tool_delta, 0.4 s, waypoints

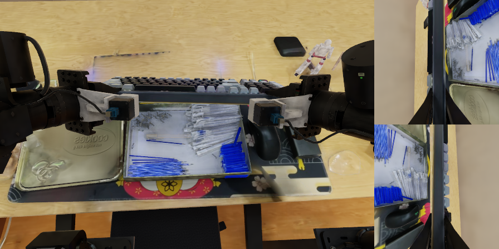R 165 362 249, -50 61 61, -1 -71 71, 19. L -130 367 256, 53 60 60, 0 71 -70, 18. Camera 575, 2 88 47, 100 -2 0

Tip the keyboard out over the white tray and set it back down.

R466647582463515474485 L462367562542493518485
